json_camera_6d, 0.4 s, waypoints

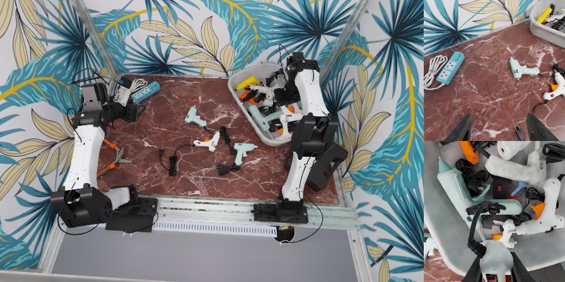R 305 -161 962, 0 32 95, 97 -24 8, 28. L -286 -139 849, 39 -34 85, 88 42 -24, 57. Camera 951, 0 -48 -88
{"right": {"position": [0.305, -0.161, 0.962], "rotation": [-0.253, -0.915, 0.313, 0.968, -0.240, 0.079], "gripper": 0.028}, "left": {"position": [-0.286, -0.139, 0.849], "rotation": [0.276, -0.843, -0.463, 0.877, 0.418, -0.239], "gripper": 0.057}}

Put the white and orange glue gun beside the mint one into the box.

{"right": {"position": [0.298, -0.112, 1.049], "rotation": [-0.205, -0.849, 0.487, 0.979, -0.179, 0.100], "gripper": 0.000}, "left": {"position": [-0.286, -0.139, 0.849], "rotation": [0.276, -0.842, -0.463, 0.877, 0.418, -0.238], "gripper": 0.058}}
